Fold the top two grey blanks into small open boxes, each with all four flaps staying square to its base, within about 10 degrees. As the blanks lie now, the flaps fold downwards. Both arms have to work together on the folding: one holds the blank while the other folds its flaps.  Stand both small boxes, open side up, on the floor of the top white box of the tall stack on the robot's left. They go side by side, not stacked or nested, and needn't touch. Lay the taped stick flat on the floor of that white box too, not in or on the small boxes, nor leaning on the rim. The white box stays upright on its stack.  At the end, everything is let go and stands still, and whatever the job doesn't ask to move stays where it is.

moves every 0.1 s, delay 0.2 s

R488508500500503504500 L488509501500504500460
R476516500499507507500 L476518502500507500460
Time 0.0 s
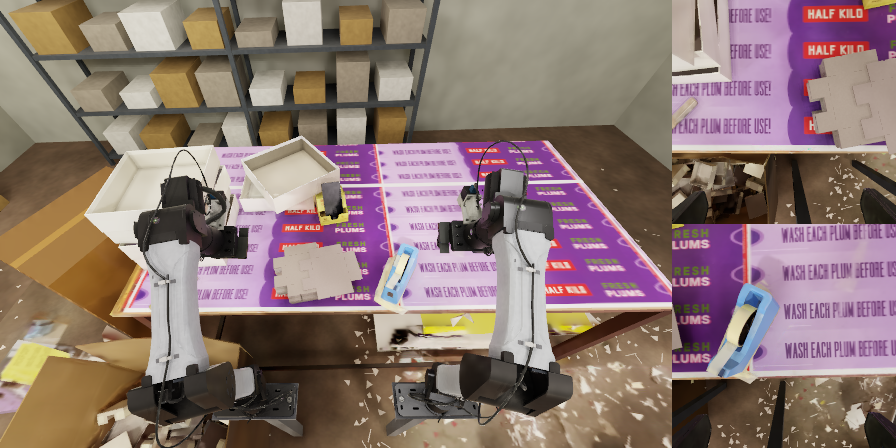C549 R566641357498589545600502499092 L427639355498588548600502501092

R467519499500510510500 L470523503500511501479
R466516497501513511500 L472523504501516501500
R466515496501516512500 L473524505502518500500
R467516496501516512500 L472524506502519500500
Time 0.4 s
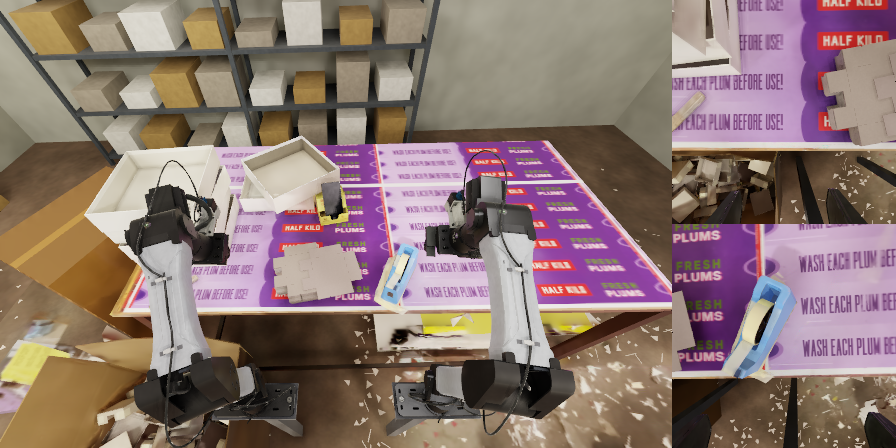C549 R558648357494590543600509497092 L418646354499589545600502500051

R467517496500517512500 L473523507503519500500
R467516496499518512500 L473523507503519500500
R467515497499518512500 L473522507503519500500
R468516497499518512500 L471523507504519500500
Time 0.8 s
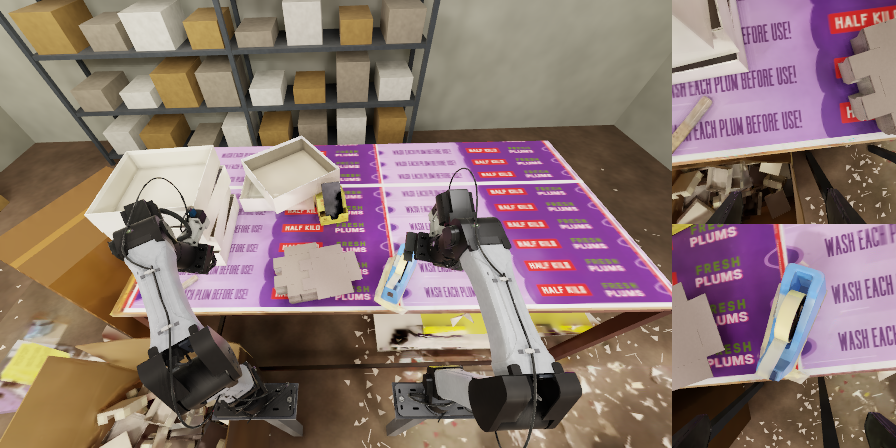C549 R546655356488590542597519486092 L407655354504590543599501487051

R468516496499518512500 L470523508504518501500
R468515496498518512500 L471522507504518501500
R468515497498518512500 L471522507504518501500
R468516498498518512500 L468521508505517501500
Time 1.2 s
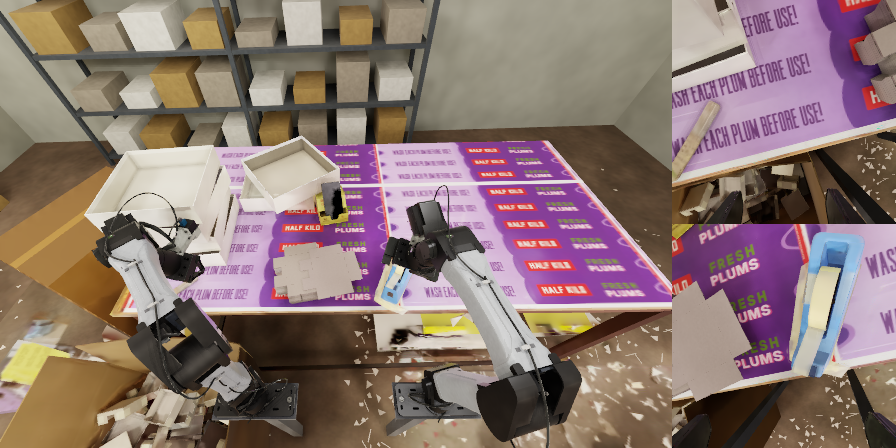C549 R534662356484590541592528474092 L396664355511591541597500474051

R469518498497518511500 L465518510506516502500
R470522499496517511500 L464514512508516503500
R470525500495516510500 L463513513508516503500
R471527500494516509500 L463514513508516503500
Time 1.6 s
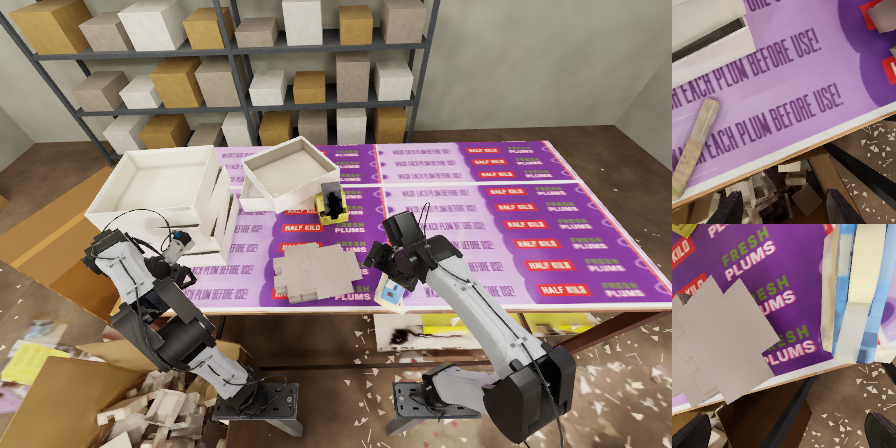C549 R522668355479588542585538462092 L386675354519591536592496461051

R472528501495515509500 L463516513507515503500
R473529502496514509500 L464518512507515502500
R475530501495513509500 L465517512507514502500
R476532501495513508500 L466519512507513501500
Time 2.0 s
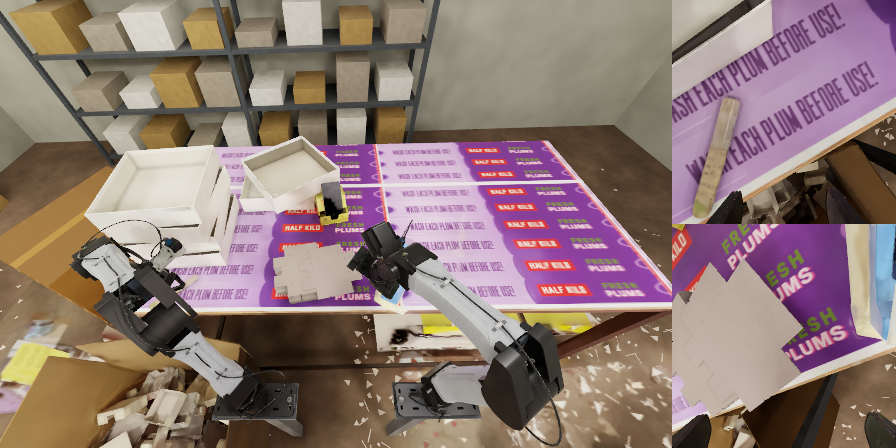C549 R512677355475588540576544452092 L375684356524591535586497449051

R476532502495512508500 L467520513507513501500
R478531501495511507500 L469519513507512500500
R486522500496509505500 L477512511507509500500
R488518500497507504500 L480508510507507501500
